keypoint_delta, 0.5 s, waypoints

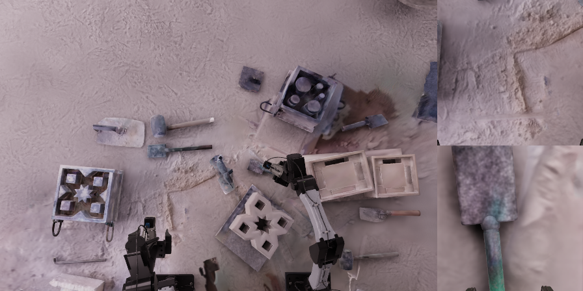R 348 1297 38, -25 94 23, 41 -11 91, 43. L -162 1030 -186, 1 88 47, 100 1 -4, 92. Camera 1377, 6 99 12, 100 -6 0

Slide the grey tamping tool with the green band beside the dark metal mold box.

R491511509497497500487498495
